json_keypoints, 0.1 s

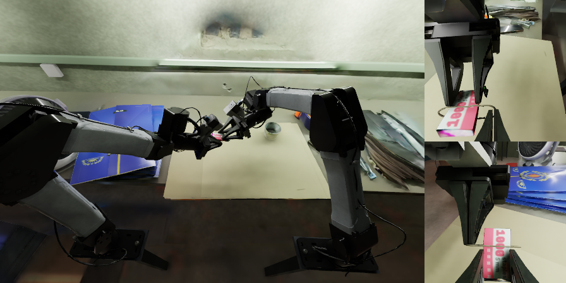R 346 -4 135, -37 86 -34, 92 39 -2, 31. L 301 11 133, 32 -85 -43, -94 -34 -2, 4. Camera -88 17 582, 66 3 -75, 4 -100 0
{"right": {"points": [390.5, -107.4, 175.4, 322.3, -13.6, 135.2, 369.4, 6.2, 134.1]}, "left": {"points": [262.7, 113.1, 183.9, 289.5, 7.4, 132.4, 311.8, 15.4, 132.9]}}

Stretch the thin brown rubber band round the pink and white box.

{"right": {"points": [389.7, -107.6, 174.6, 326.5, -11.8, 134.0, 364.2, 4.1, 133.3]}, "left": {"points": [264.3, 115.0, 184.4, 296.2, 11.1, 132.5, 314.8, 18.4, 133.1]}}
